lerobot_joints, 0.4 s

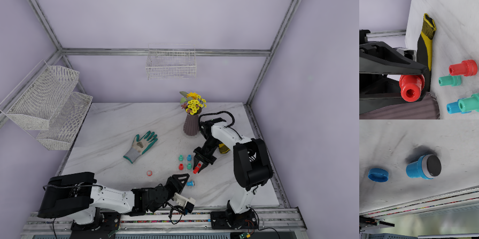R joints 17 101 72 -83 -31 48, 194 -147 111, -47 40 -79, -62 -79 -4, 25. L joints -82 93 31 43 -30 81, 141 -89 127, 62 -74 -27, -16 22 -96, 39. Camera -128 -52 866, 64 -1 -77, -1 -100 1
{"right_j1.pos": 17.5, "right_j2.pos": 101.1, "right_j3.pos": 71.8, "right_j4.pos": -83.1, "right_j5.pos": -31.4, "right_j6.pos": 48.1, "right_grip.pos": 25, "left_j1.pos": -81.7, "left_j2.pos": 93.3, "left_j3.pos": 31.4, "left_j4.pos": 42.9, "left_j5.pos": -30.5, "left_j6.pos": 81.2, "left_grip.pos": 40}

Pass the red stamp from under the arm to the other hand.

{"right_j1.pos": 18.1, "right_j2.pos": 100.3, "right_j3.pos": 72.0, "right_j4.pos": -83.6, "right_j5.pos": -32.1, "right_j6.pos": 48.9, "right_grip.pos": 0, "left_j1.pos": -81.7, "left_j2.pos": 93.3, "left_j3.pos": 31.4, "left_j4.pos": 43.2, "left_j5.pos": -30.5, "left_j6.pos": 81.2, "left_grip.pos": 41}
